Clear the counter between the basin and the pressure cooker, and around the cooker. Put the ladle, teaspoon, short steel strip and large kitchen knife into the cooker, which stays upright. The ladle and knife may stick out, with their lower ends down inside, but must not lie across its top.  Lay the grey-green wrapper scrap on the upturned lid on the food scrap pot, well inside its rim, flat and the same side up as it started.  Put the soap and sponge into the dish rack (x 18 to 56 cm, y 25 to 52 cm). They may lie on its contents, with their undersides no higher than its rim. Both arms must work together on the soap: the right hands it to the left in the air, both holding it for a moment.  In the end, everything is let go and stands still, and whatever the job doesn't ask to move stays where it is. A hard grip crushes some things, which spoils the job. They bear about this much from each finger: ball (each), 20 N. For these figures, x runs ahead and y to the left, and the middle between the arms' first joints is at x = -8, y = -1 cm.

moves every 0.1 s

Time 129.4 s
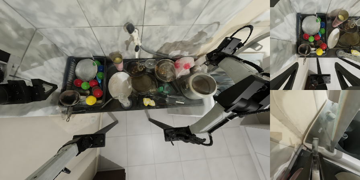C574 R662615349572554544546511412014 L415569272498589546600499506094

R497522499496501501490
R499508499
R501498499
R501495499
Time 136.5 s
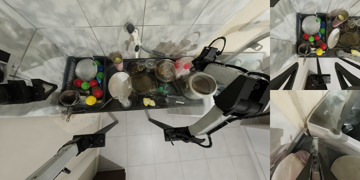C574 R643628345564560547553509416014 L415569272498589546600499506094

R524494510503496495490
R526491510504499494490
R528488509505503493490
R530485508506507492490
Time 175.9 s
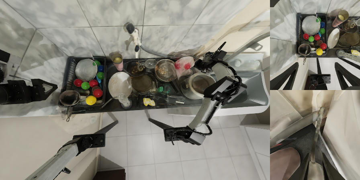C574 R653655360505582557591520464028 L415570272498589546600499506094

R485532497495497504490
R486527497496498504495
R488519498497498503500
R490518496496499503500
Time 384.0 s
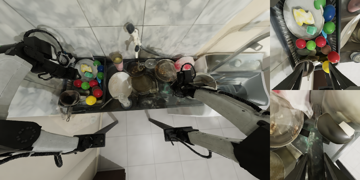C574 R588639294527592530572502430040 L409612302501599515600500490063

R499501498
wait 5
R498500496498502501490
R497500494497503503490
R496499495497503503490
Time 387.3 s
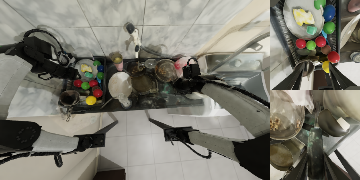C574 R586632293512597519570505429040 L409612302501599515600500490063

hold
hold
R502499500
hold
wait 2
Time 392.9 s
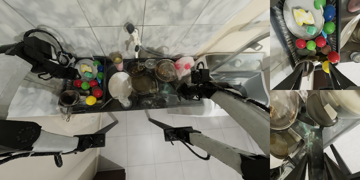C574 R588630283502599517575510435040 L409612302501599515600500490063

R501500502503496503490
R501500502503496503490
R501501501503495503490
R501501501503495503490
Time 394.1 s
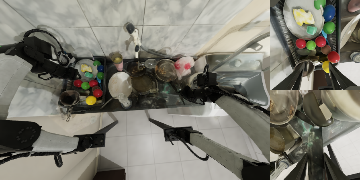C574 R591630279497598519582514444040 L409612302501599515600500490063

R501501501502495503490
R501501501502495503490
R502501501502497503490
R503501501502499503490
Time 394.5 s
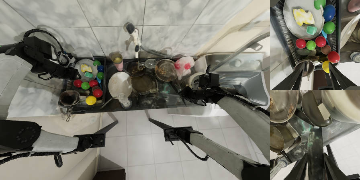C574 R592630278495598519583515446040 L409612302501599515600500490063

R502501502
R501501503
R500501503
R500501503
R500501503
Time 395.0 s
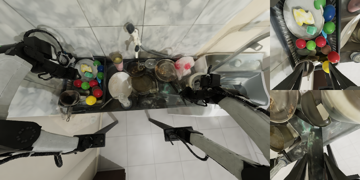C574 R593630278494598520583516447040 L409612302501599515600500490063

R499501503
R499501503
R499501503
R499501503
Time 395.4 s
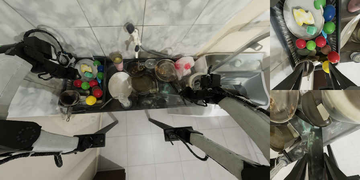C574 R592630278493598520583517447040 L409612302501599515600500490063

R500500502
hold
hold
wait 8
R501501499499495499490
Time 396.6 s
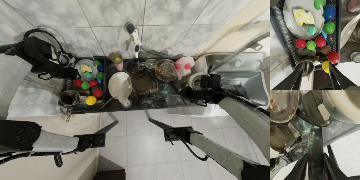C574 R592630278492598520583518447040 L409612302501599515600500490063

R502501496499489499490
R504501495499488499490
R504500494498488499490
R504499493498489500490
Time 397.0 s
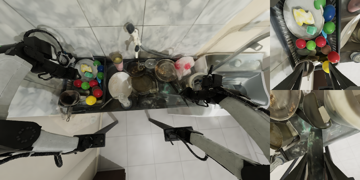C574 R594630278492598520588516455040 L409612302501599515600500490063

R503499492498490500490
R503498491498491501490
R502498491497491501490
R501498491497491501490
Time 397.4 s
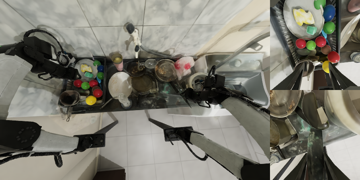C574 R597630277491598520591516461040 L409612302501599515600500490063

R501498491497491501490
R501498491497491501490
R502498491497491501490
R502497491497491502490
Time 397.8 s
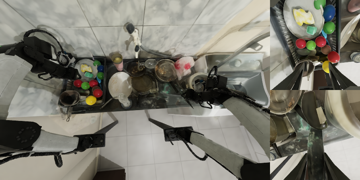C574 R599631276491598519594515468040 L409612302501599515600500490063

R501497491497491502490
R501497491497491502490
R500497490497491502490
R500497490497491502490
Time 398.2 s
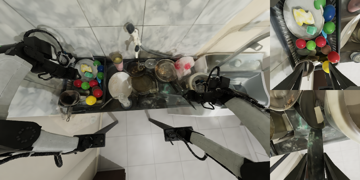C574 R601631275490598519596514475040 L409612302501599515600500490063

R500497490497491502490
R500496490496491503490
R500496490496491503490
R500496490496492503490
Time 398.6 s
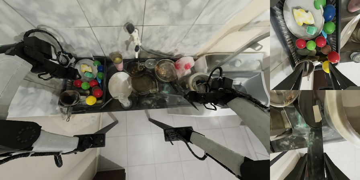C574 R603631274489598518597514481040 L409612302501599515600500490063

R499496489496492503490
R499496489496492503490
R499496489496491503490
R499496489496491503490
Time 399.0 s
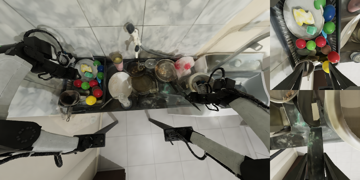C574 R605631273489598517598513488040 L409612302501599515600500490063

R498496488495492503490
R498496488495492504490
R498496488495492504490
R499496488495491504490
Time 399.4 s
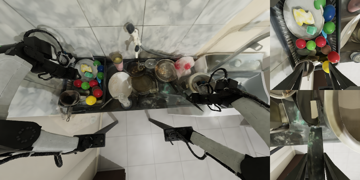C574 R607631272488598516599513494040 L409612302501599515600500490063

R498496488495491503490
R498496488496491503490
R498497488497490503490
R500497488498491503490
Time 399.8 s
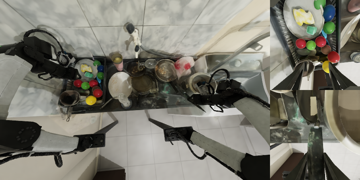C574 R609631270488598515599512502040 L409612302501599515600500490063

R500498489498491503490
R500499490499492503490
R499500491500492503490
R498501490501493504490
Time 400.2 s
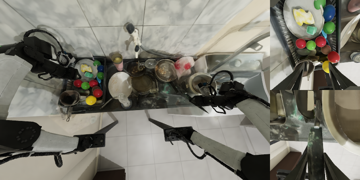C574 R612631268488598515599511508040 L409612302501599515600500490063

R497502490502493504490
R495504489502493504490
R494503490503493504490
R494503490503493503490
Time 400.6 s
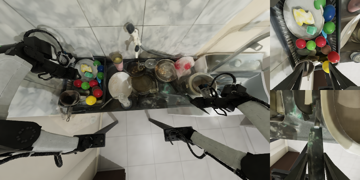C574 R614632267487598517599511513040 L409612302501599515600500490063

R494503488503494503490
R493503487503494502490
R492503486502495502490
R491502483502496502490
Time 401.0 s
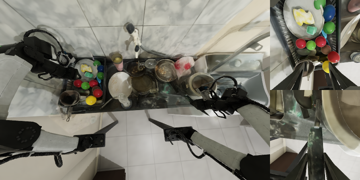C574 R615634265486597520598510517040 L409612302501599515600500490063

R491503481501497502490
R489502478500499502490
R488501478498501502490
R487500479498502502490
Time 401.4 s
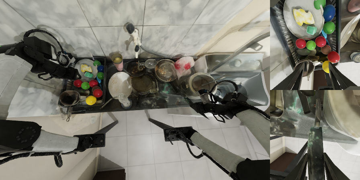C574 R614635260487597522598510517040 L409612302501599515600500490063

R486500479497502502490
R486499480498502501490
R486499482498502501490
R488498485498502501490
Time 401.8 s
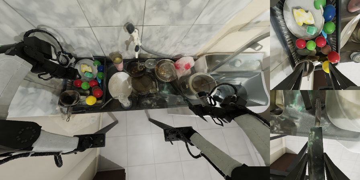C574 R612636257488597523598509515040 L409612302501599515600500490063

R491498489497501502490
R493498491497501502490
R493498491497501502490
R493498491497501502490
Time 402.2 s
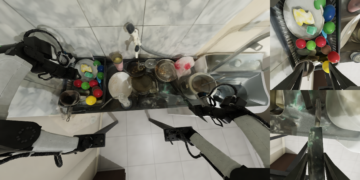C574 R612636256488597523598509515040 L409612302501599515600500490063

R493498491497501502490
R494498492497501502490
R495499493
R497500496
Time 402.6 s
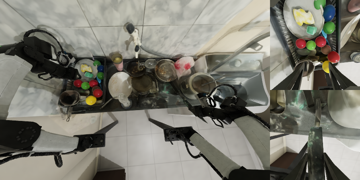C574 R611635255487597522598510515040 L409612302501599515600500490063

R498500497
R498501498
R498501498
hold
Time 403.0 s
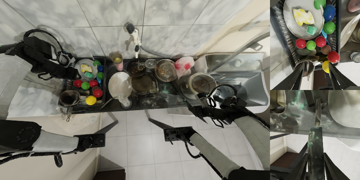C574 R611635254487597521598510515040 L409612302501599515600500490063

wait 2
R501501499499501498490
R503501498498502496490
R504500498497502495490
R505500499497502494490
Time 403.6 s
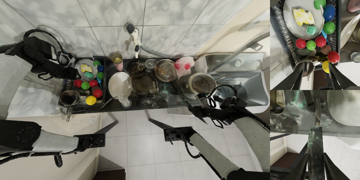C574 R611635254488597521599510512040 L409612302501599515600500490063

R503499501497502494490
R503499501498502494490
R502500500498504494490
R501500500498505495490
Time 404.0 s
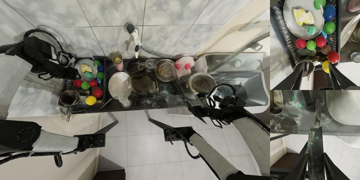C574 R610634254491598520599507510040 L409612302501599515600500490063

R500500500498506496490
R500500500498507497490
R500500499498508497490
R499500498498508497490
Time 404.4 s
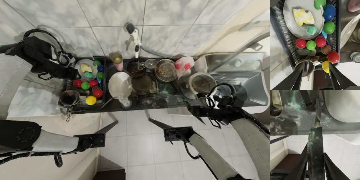C574 R609634254493598520600506503040 L409612302501599515600500490063

R498500497498508498490
R497500497498507498490
R496500498497506498490
R496499498497506498490
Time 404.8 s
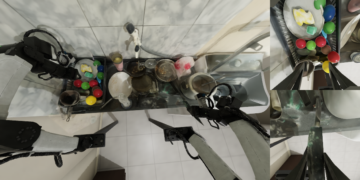C574 R607634253495598519600506496040 L409612302501599515600500490063

R496499498497506499490
R496499497497506499490
R496499497496505499490
R496499498496504499490
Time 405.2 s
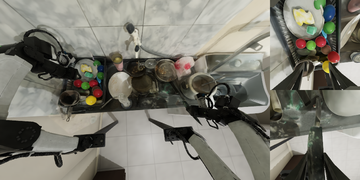C574 R605633253495598518599507491040 L409612302501599515600500490063

R497498498495504499490
R497497497495504499490
R497496497494503500490
R498494497494503500490
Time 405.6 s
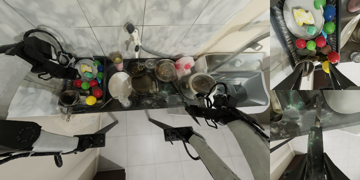C574 R603633252495599516599508486040 L409612302501599515600500490063

R498493498494503500490
R499492500494503499490
R499492502494503499490
R500491503494503500490
